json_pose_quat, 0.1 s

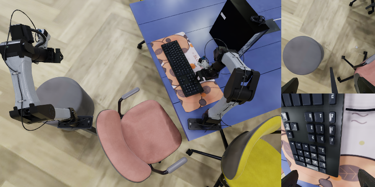R 276 -394 67, -10 28 -95, 32 -90 -30, 91. L 271 445 303, 47 0 -88, -1 -100 0, 92. Camera -182 -13 978, 36 1 -93, 2 -100 0
{"right": {"position": [0.276, -0.394, 0.067], "rotation": [0.150, -0.973, -0.171, 0.027], "gripper": 0.091}, "left": {"position": [0.271, 0.445, 0.303], "rotation": [0.001, -0.970, 0.004, -0.245], "gripper": 0.092}}

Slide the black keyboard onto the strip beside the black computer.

{"right": {"position": [0.274, -0.388, 0.049], "rotation": [0.149, -0.974, -0.169, 0.027], "gripper": 0.092}, "left": {"position": [0.272, 0.445, 0.304], "rotation": [0.001, -0.969, 0.004, -0.245]}}
